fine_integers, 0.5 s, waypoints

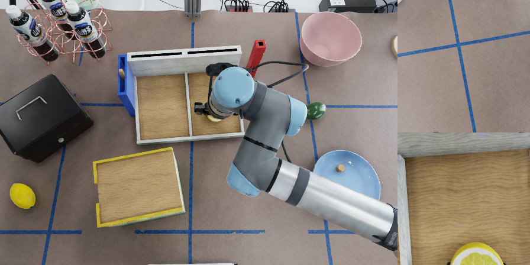R 547 -80 52, 24 2 -97, -1 -100 -3, 56. L 453 802 247, 2 -6 -100, -20 -98 5, 88. Camera 229 -12 786, 33 -2 -95, -1 -100 2
54699,-7999,5159,-30946,171,-3727,5640,45334,80164,24709,30729,-3097,450,8760

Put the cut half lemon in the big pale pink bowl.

54409,-8330,6388,-31011,35,-3684,1716,44744,77896,24590,30659,-3831,428,4721
